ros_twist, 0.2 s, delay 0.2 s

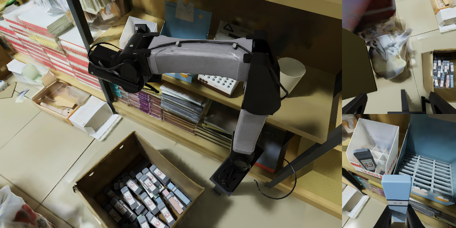R 371 -277 582, 51 -69 -51, -78 -62 7, 22. L 276 361 644, 45 0 -89, 0 -100 0, 92. Camera -9 24 1023, 39 -40 -83, -72 -69 0

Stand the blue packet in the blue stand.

right_twist: {linear: {x: 0.001, y: -0.133, z: -0.059}, angular: {x: 0.01, y: 0.09, z: -0.38}}
right_gripper: {position: 0.000}
left_twist: {linear: {x: 0.000, y: 0.000, z: 0.000}, angular: {x: 0.00, y: 0.00, z: 0.00}}
left_gripper: {position: 0.092}
